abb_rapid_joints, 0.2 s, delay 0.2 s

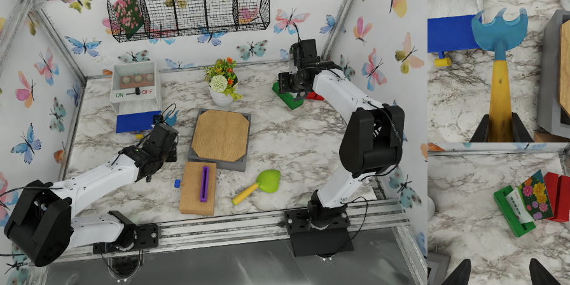R joints 4 96 77 -36 8 5, 435 -293 185, 60 -7 -80, -7 -100 4, 65. L joints -40 71 37 -21 -23 -28, 273 168 109, 66 -3 -75, -7 -100 -2, 24. Camera -170 22 860, 51 -3 -86, -9 -100 -3
T_ROB_R: MoveAbsJ [4.4,95.7,77.2,-35.7,7.7,5.0], vmax, fine, tool0;
T_ROB_R: g_MoveTo 64.7;
T_ROB_L: MoveAbsJ [-39.8,71.2,36.5,-20.6,-23.0,-28.2], vmax, fine, tool0;
T_ROB_L: g_MoveTo 24.4;

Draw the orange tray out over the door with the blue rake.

T_ROB_R: g_MoveTo 65.2;
T_ROB_L: MoveAbsJ [-26.0,60.3,32.5,-25.3,-15.2,-19.0], vmax, fine, tool0;
T_ROB_L: g_MoveTo 0.0;
